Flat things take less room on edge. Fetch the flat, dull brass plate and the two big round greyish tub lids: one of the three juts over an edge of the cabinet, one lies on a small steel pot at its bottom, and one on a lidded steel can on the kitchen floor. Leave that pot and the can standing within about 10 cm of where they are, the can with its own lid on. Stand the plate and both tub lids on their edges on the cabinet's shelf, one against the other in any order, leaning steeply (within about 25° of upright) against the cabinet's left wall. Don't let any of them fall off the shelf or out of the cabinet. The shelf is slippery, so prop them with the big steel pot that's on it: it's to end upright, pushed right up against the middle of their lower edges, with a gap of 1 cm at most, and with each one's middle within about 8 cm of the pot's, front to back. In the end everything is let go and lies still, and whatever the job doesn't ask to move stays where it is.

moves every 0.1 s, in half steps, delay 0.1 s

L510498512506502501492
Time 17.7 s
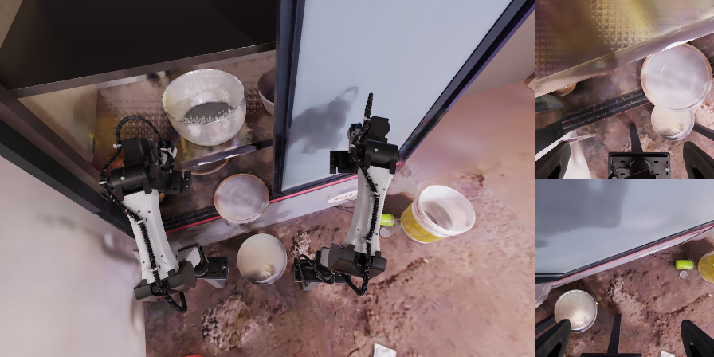C559 R560660360502587549600499498094 L423662344501587549600501497094

L521494523512502502492
L537490540520504501482
L545482551530502500486
L552474560538498499476
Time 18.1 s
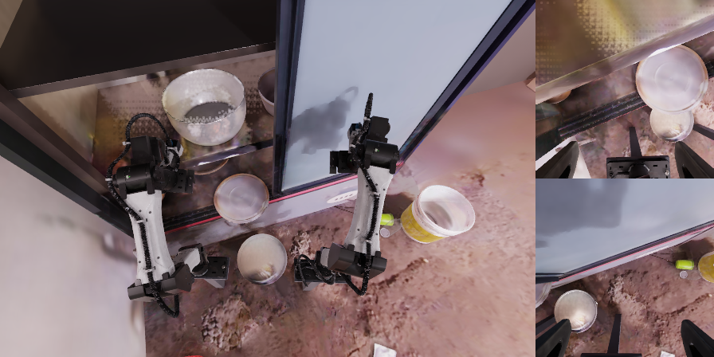C559 R560660360502587549600499498094 L429663347505585552599501490074

L555470568543494498482
L538468560539492497490
L538464562541488496481
L543462565543488496482
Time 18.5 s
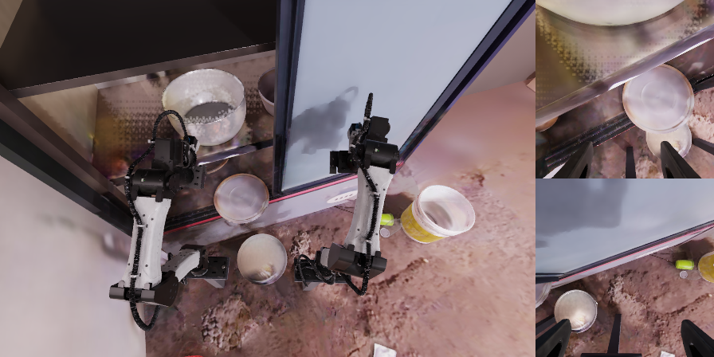C559 R560660360502587549600499498094 L438662355506578563599503487048

L546462559541492496491
L550460560543490494480
L552456560546488492480
L558456559546488490489
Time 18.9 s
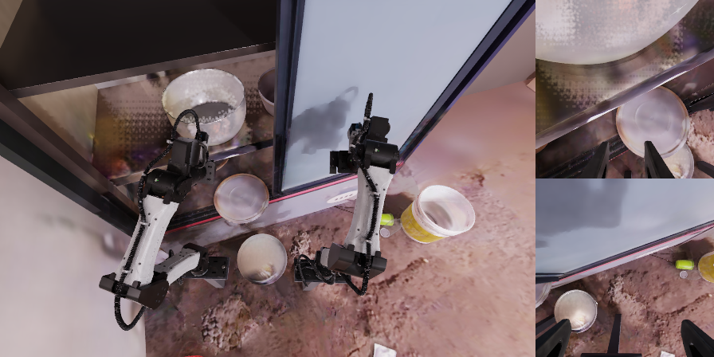C559 R560660360502587549600499498094 L449661362508568573599505484020

L561452557548488489487
L562450559548484487488
L568452560548486487495
L546456549538486489500
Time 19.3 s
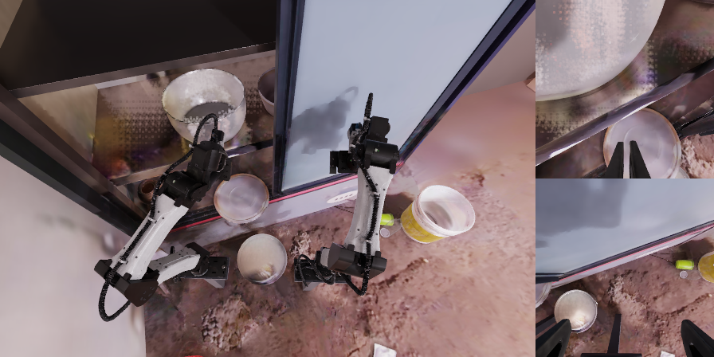C559 R560660360502587549600499498094 L461659368511554583598506483006

L544456549538484487500
L549452549540482486500
L571456553542486486500
L549462541534486489500
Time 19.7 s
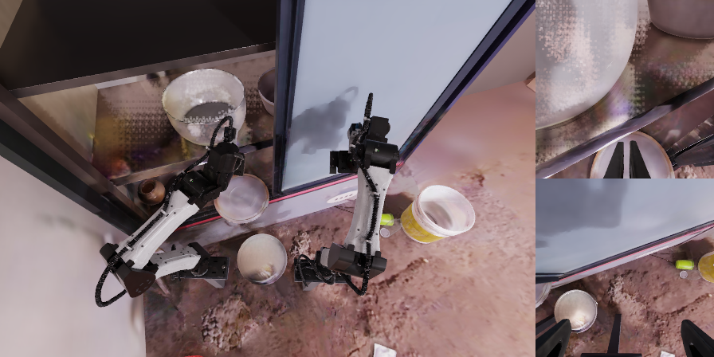C559 R560660360502587549600499498094 L469657373509543590599507486006

L539456550534484487500
L534448559536482485500
L545450567536482485500
L534460547530488490500
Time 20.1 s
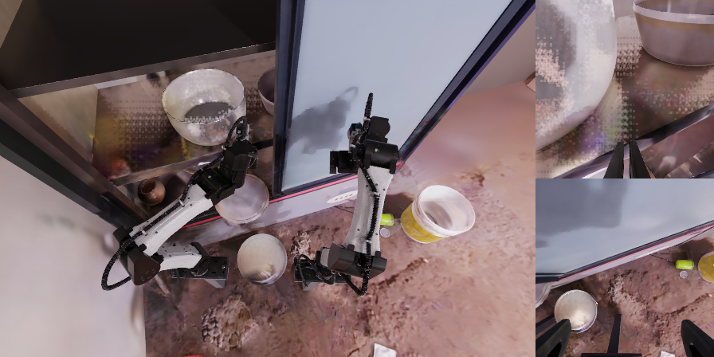C559 R560660360502587549600499498094 L477655381506532595600505492006

L516454543526488490500
L498446542524490489500
L495454546519490493500
L495456546517492494500
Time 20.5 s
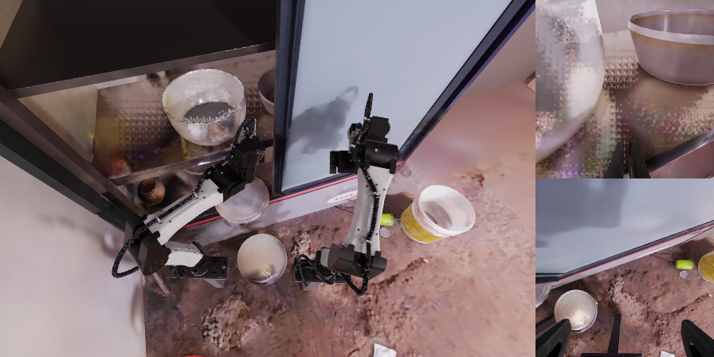C559 R560660360502587549600499498094 L481655387504524597600504495006

L497452538517492492500
L498448530517494492500
L498450528515496492500
L494454527513496492500
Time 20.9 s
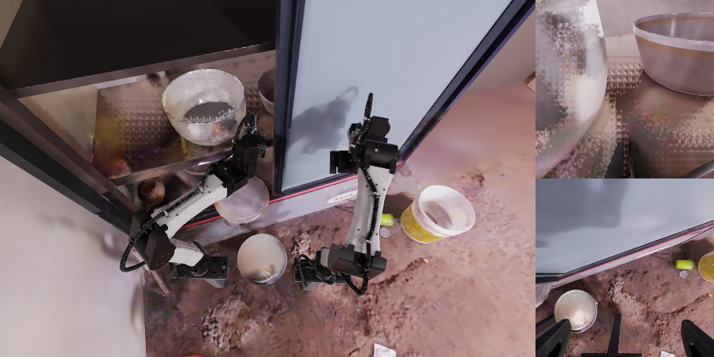C559 R560660360502587549600499498094 L481654392501522598600505498006

L494456527513496492500
L496458526513498494500
L501460522511500493500
L504460517511502493500
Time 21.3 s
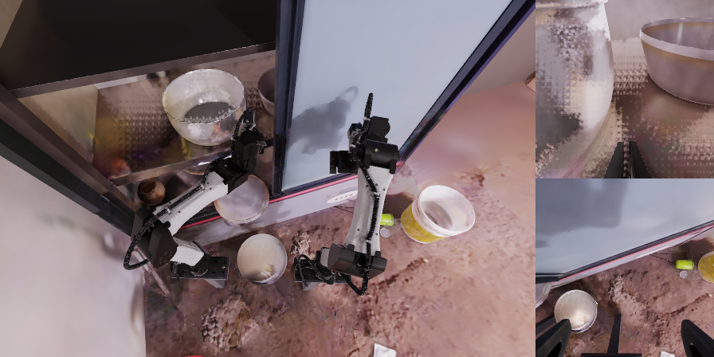C559 R560660360502587549600499498094 L479653395498521598600505501006

L504460513511502493500
L507462511511502493500
L507462511511502493500
L507464511509502493500
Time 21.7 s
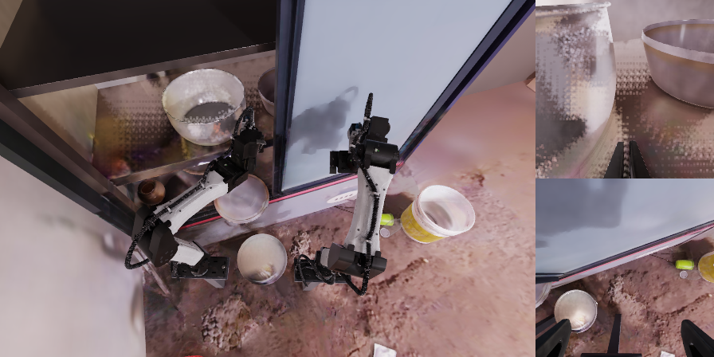C559 R560660360502587549600499498094 L479653395497520598600504502006

L505468507509502493500
L503480505505502497500
L504494503
hold
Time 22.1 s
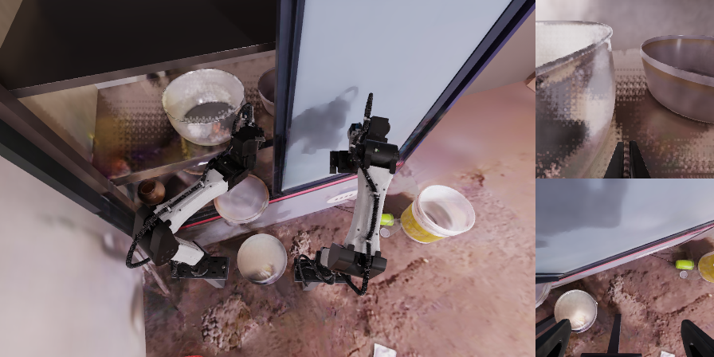C559 R560660360502587549600499498094 L479648397498516599600502501005

hold
hold
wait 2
L490500513
L480502525
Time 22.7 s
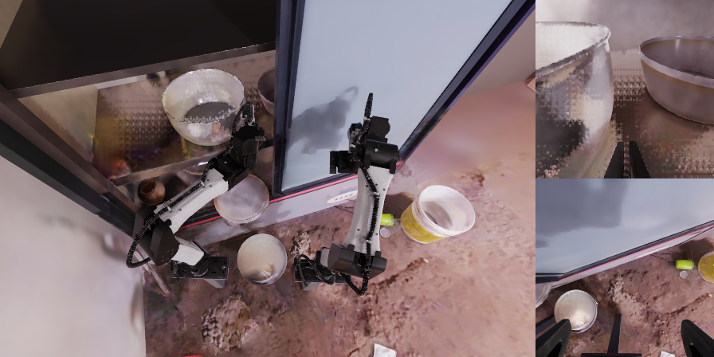C559 R560660360502587549600499498094 L480648397499516599600502501005

L475502535
L477502535
L481498532502500498500
L480496529502498498500
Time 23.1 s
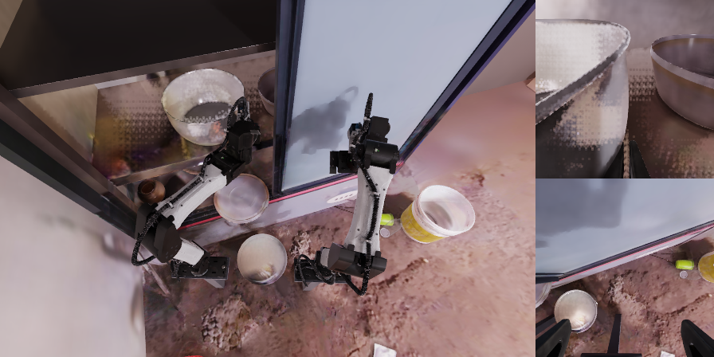C559 R560660360502587549600499498094 L476649402499517598600502501005

L467494534502490498500
L456494538502484498500
L445494543502480498500
L439494544502476498500
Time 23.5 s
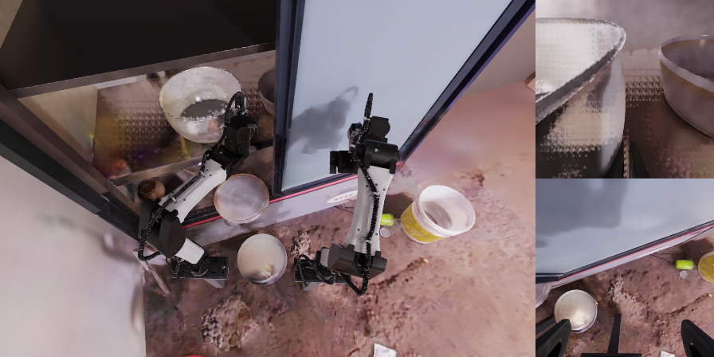C559 R560660360502587549600499498094 L472649408496518598600502503005

L431494547504474499500
L425494546504472499500
L421494545504470499500
L417490543504468499500
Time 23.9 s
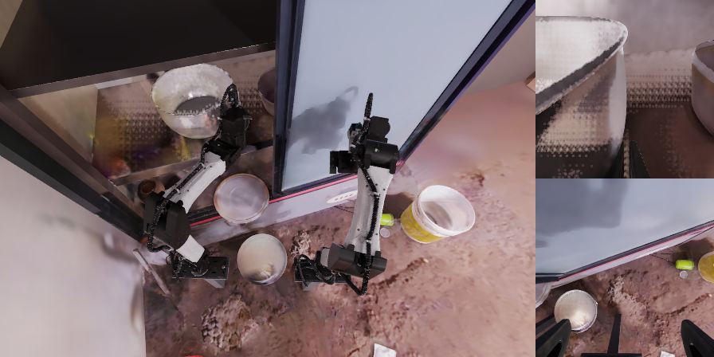C559 R560660360502587549600499498094 L465650415488518598599502512005

L413490540504466499500
L412492536504466501500
L408494533502464500500
L407496529502464500500
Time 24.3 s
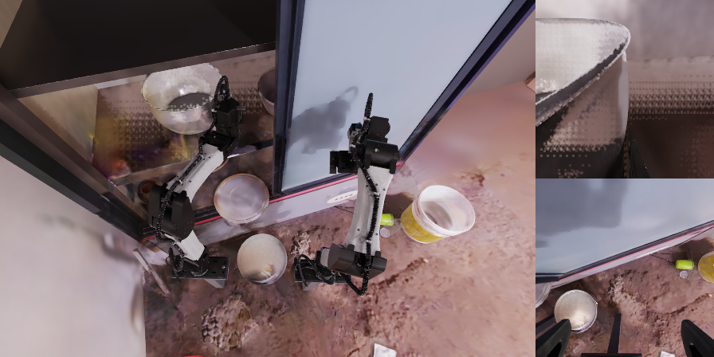C559 R560660360502587549600499498094 L455649423478517596598502522005

L425496518502470500500
L430498510500472500500
L434498507500472500500
L436500507500472500500
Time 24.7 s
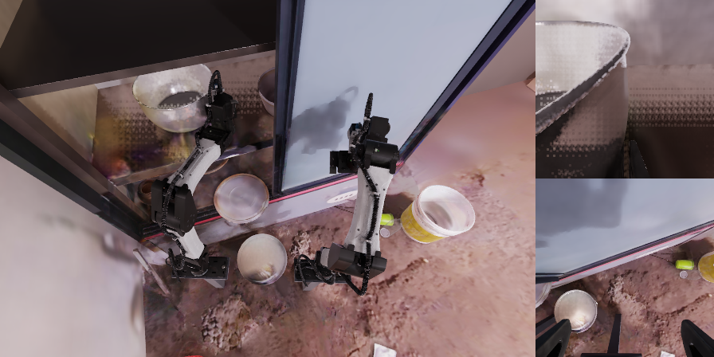C559 R560660360502587549600499498094 L447648427471516594595501530005

L435504505500472500500
L443508500498476500500
L448506499498476500500
L450506497498478500500
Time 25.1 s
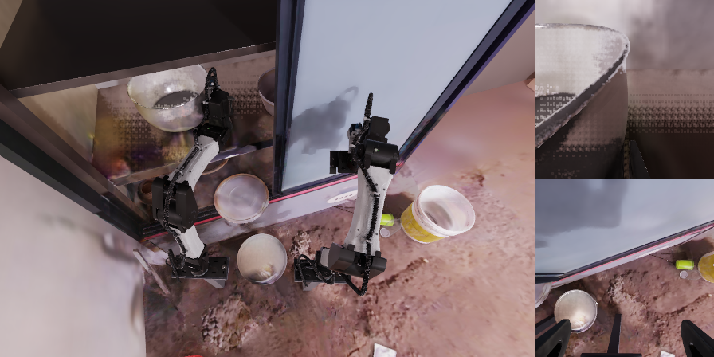C559 R560660360502587549600499498094 L443648430466516593594501534005

L450506497498476500500
L448508497498476500500
L448508499498476500500
L448510497498476500500
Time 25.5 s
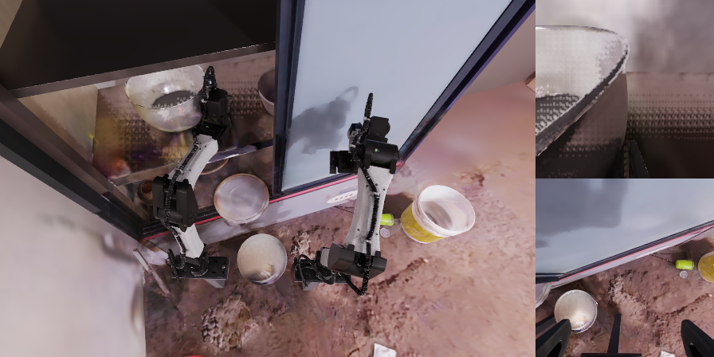C559 R560660360502587549600499498094 L440648431464515592593501536005

L454510493496478499500
L459510492496480499500
L463510491496482499500
L465510489496482499500
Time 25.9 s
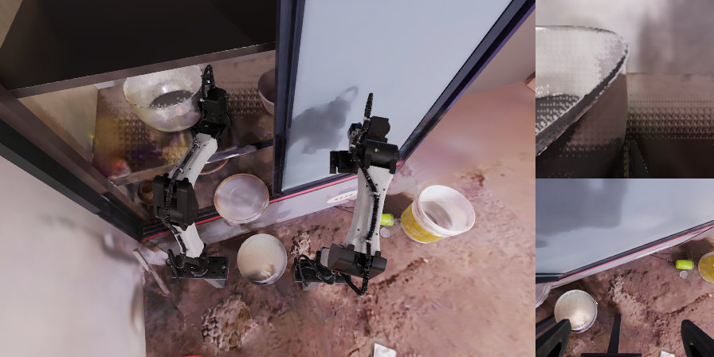C559 R560660360502587549600499498094 L439648431462515591593501538005

L465510489496482499500
L465510489496482499500
L467510489496482499500
L473508492498486500500
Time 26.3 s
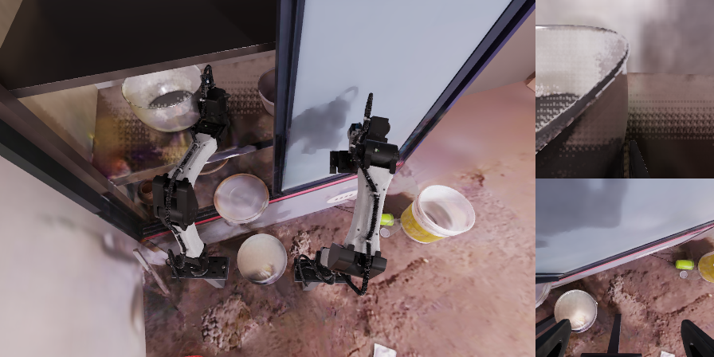C559 R560660360502587549600499498094 L437648431460515590592501540005

L483508493498490500500
L494506497
L502506498
L506504501
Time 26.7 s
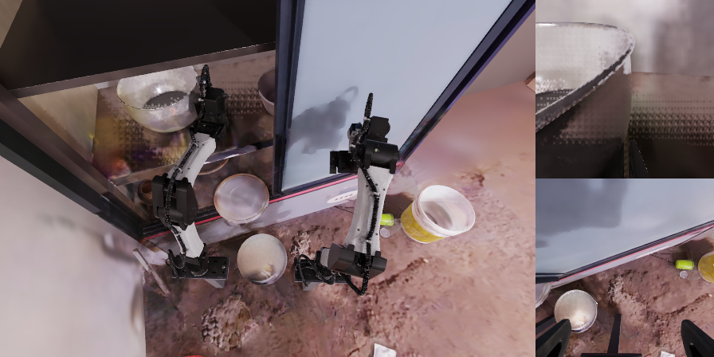C559 R560660360502587549600499498094 L434648430454516588589501546005

L506504501
L506504501
L506504501
L506504501
L506504501
L506504501
L506504501
L506504501
L520504485
L537504469
L552506447498502502500
L568496431498506502500
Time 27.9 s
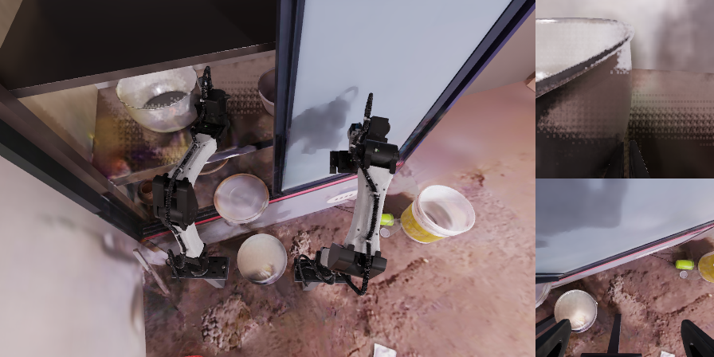C559 R560660360502587549600499498094 L435651429453517587588503547005

L563474428502506500500
L555462423504506499500
L550468418502504498500
L555484415498506500500
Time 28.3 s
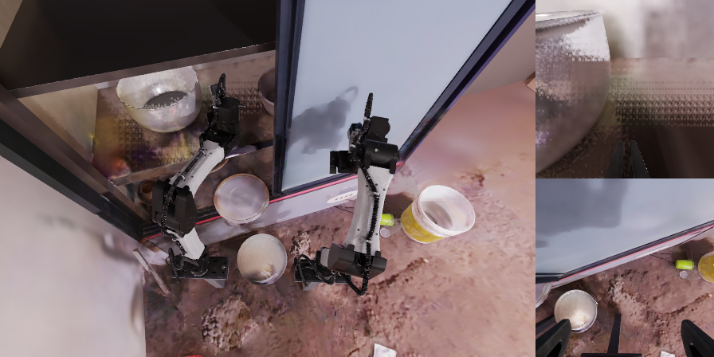C559 R560660360502587549600499498094 L446651420455519587589506544005

L542490433
L538494433496506501500
L537496426493506503500
L547496414491508505500
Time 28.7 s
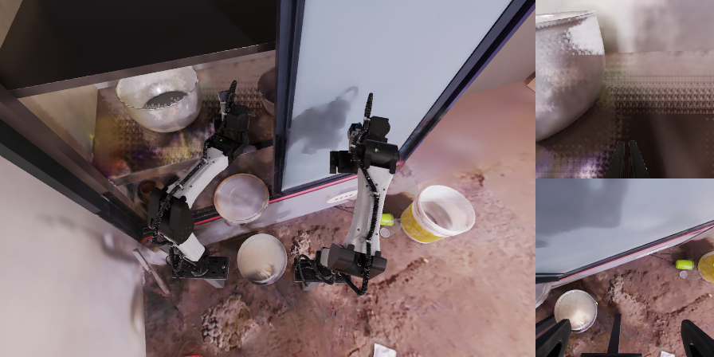C559 R560660360502587549600499498094 L453651411457520588590508542005

L538492429496508501500
L531496428495508503500
L529504423493508505500
L537508412491510507500
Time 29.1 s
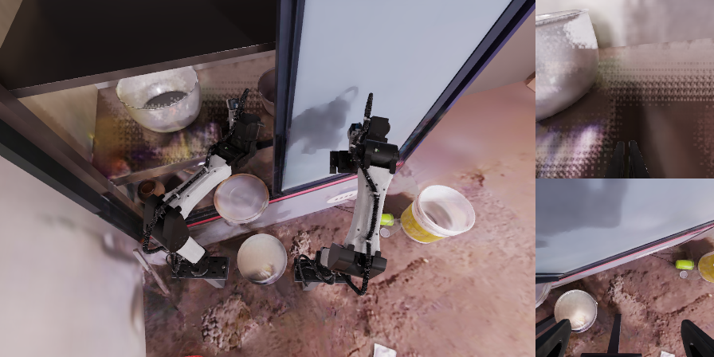C559 R560660360502587549600499498094 L461652401460523589592513538005

L532500430493510503500
L526506429493510505500
L523514424491510507500
L529520413490512511500
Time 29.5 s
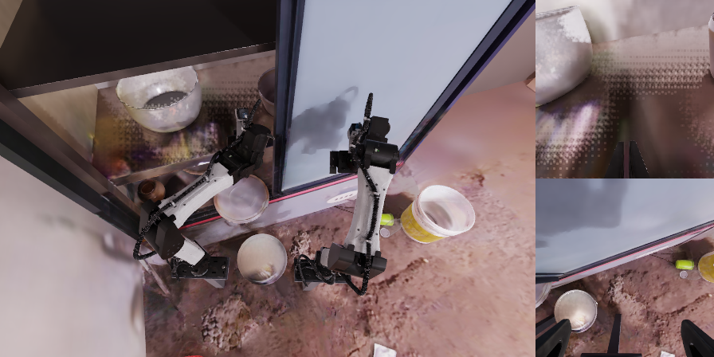C559 R560660360502587549600499498094 L468653392464524590593517532005

L524512429493510507500
L518516432493508509500
L516524428493508509500
L524532417492512513500
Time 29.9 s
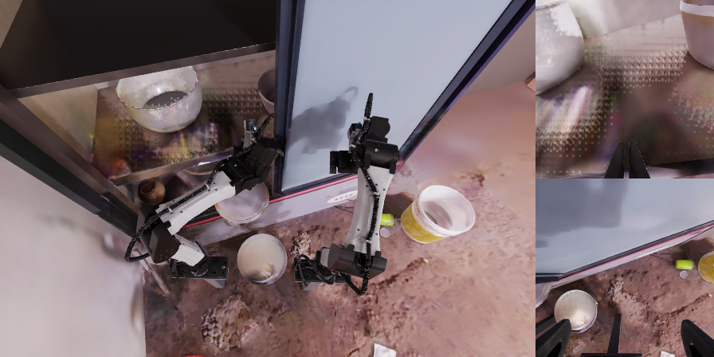C559 R560660360502587549600499498094 L474656383469527591594523525005

L516524432493512509500
L509526435494510511500
L509530435494510511500
L517540424494514515500
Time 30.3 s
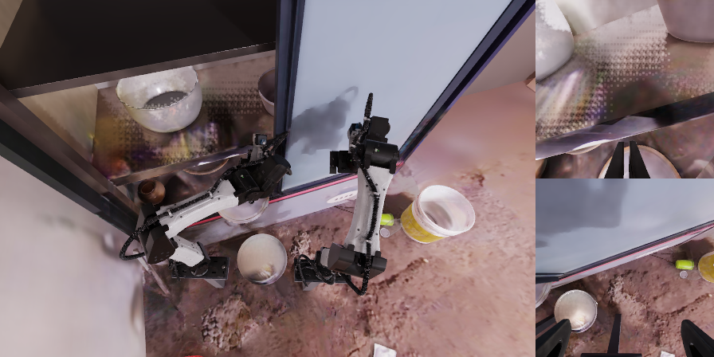C559 R560660360502587549600499498094 L480661373474529592594529518005

L513528437494510511500
L507532440494510513500
L507538440494510515500
L518552430493514519500
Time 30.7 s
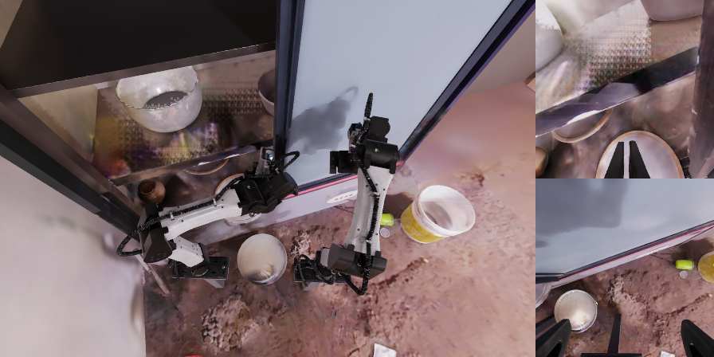C559 R560660360502587549600499498094 L485666363480530593593535509005

L512544445495512518500
L509550449495510520500
L510554447495512521500
L517562436494516525500
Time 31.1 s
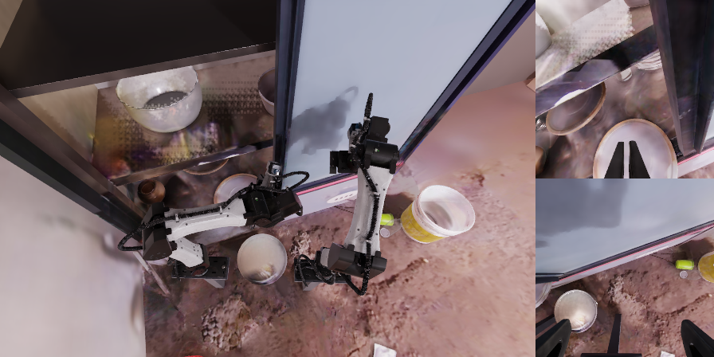C559 R560660360502587549600499498094 L489672356485532594592539501005

L510550447495512523500
L505548450497510524500
L504550446497512522500
L512558433496516526500
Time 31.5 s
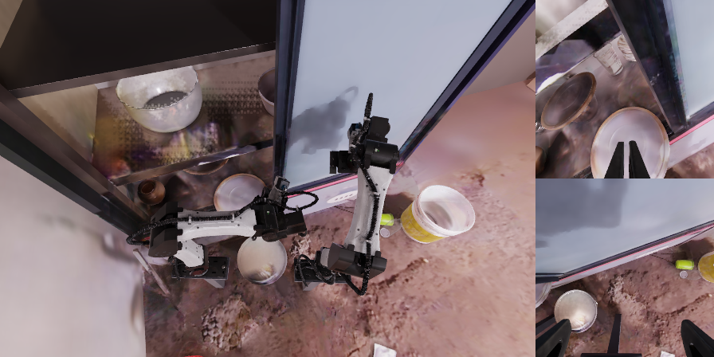C559 R560660360502587549600499498094 L494680348490534594589546493005

L503546448499512522500
L497544449499512524500
L495546447499512524500
L501556434498516528500
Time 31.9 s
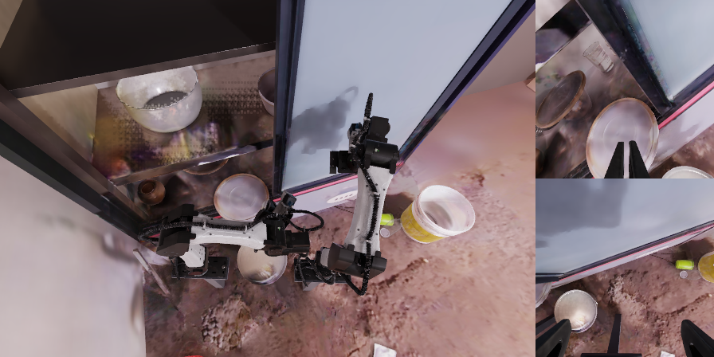C559 R560660360502587549600499498094 L498686339495534594585551486005

L495546447498512526500
L489546448496510526507
L488548444496510526507
L492558430496514530500
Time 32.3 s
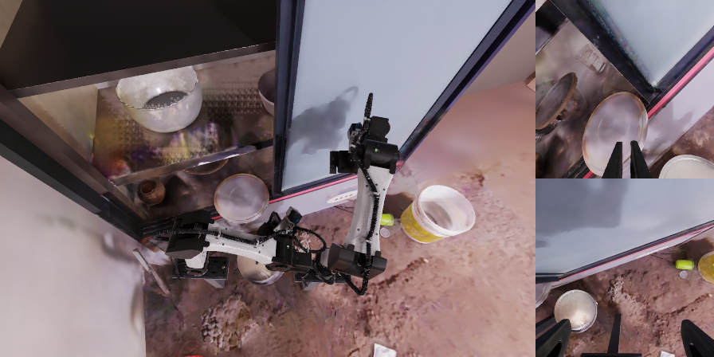C559 R560660360502587549600499498094 L502694329501533594579558479011

L486548445496510528500
L479546449496506528505
L478548444496506528505
L479556432497508534500
